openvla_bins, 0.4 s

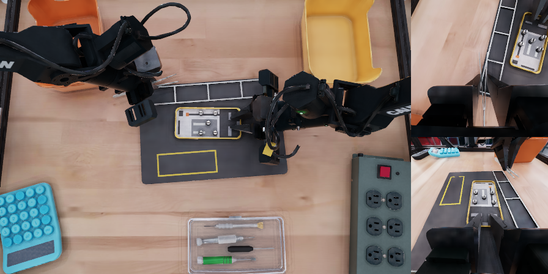R 64 -31 701, -81 9 57, 2 -98 18, 16. L -110 -110 702, 43 2 90, 31 94 -17, 12. Camera 699, -1 -19 -98

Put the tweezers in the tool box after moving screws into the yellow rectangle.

128 128 129 128 128 128 50 116 165 121 125 127 179 32
